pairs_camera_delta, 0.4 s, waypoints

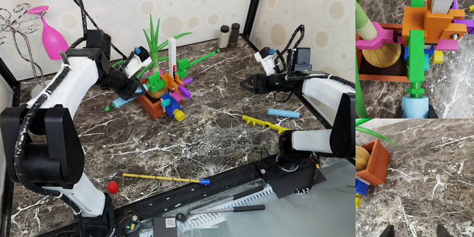R 251 -128 863, -67 -9 74, 73 -22 64, 46. L -119 -91 753, 51 16 84, 64 58 -50, 24. Camera 730, 0 -62 -78

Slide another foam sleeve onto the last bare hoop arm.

R: position x=+18 y=+9 z=+3 rotation rx=-12.3 ry=+3.6 rz=+10.1 grip=+1 | L: position x=+0 y=+0 z=+0 grip=-24
